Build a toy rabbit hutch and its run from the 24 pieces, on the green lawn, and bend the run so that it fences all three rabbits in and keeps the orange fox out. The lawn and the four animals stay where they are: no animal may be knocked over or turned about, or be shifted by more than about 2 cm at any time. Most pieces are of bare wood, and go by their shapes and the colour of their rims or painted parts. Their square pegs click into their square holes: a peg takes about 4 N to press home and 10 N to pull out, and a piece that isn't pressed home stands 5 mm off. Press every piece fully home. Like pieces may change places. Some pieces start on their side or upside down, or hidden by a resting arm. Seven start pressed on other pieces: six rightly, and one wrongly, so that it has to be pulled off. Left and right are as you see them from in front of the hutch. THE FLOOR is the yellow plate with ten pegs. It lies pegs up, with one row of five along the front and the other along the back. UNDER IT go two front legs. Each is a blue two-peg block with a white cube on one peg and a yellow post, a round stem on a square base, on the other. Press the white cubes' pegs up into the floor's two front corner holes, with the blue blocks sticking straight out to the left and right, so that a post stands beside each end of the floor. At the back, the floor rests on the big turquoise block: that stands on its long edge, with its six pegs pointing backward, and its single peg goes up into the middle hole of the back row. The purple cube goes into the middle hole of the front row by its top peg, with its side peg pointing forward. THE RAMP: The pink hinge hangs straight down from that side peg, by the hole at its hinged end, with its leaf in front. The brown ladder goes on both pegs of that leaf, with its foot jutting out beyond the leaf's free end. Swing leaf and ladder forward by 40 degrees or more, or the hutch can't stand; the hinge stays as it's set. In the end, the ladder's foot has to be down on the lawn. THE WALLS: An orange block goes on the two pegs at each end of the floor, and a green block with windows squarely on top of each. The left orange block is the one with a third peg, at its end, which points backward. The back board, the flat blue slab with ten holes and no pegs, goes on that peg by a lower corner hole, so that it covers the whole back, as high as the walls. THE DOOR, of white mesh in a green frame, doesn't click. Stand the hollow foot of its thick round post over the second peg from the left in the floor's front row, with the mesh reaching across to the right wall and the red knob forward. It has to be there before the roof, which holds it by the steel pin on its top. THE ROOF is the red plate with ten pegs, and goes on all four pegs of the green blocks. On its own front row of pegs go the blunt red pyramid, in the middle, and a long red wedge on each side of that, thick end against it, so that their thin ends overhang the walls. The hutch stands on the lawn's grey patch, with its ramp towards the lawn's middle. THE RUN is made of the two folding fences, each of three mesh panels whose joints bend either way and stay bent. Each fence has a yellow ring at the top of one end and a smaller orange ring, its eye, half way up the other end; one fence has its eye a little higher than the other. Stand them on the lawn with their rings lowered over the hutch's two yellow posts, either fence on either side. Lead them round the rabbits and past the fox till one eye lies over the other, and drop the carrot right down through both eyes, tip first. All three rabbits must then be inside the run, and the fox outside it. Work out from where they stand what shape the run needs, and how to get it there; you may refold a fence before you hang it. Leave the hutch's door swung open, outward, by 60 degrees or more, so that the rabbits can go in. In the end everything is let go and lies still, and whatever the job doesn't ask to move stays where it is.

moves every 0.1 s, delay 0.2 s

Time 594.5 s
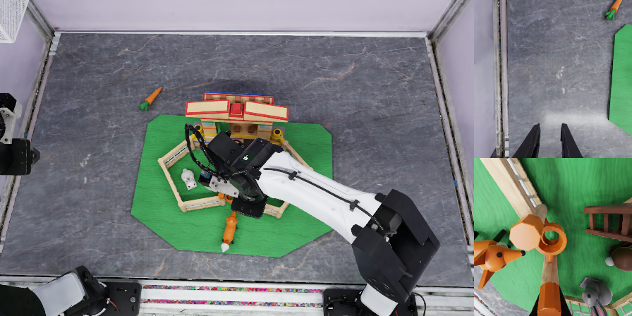C567 R507702304499600500532500595008 L393670320502591541600499497022

R503503499
R503503499
R503502499
R502502498
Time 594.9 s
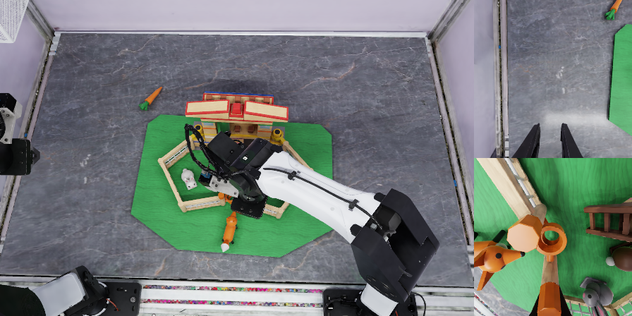C567 R507702304499600500532500595008 L393670320502591541600499497022

R502502498
R502501498
hold
hold
hold
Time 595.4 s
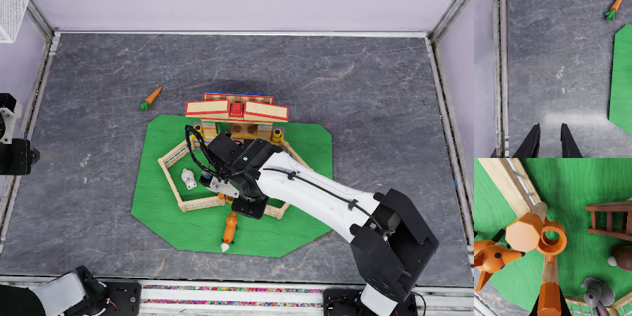C567 R507703304500600500532500595008 L393670320502591541600499497022

R501501500500500499493
R502502501
R502502501
R502501501
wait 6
R501502501
R501504501
R500503501501500499514
R500502501
R498501501
R498501500500500501491
R497501500500500501490
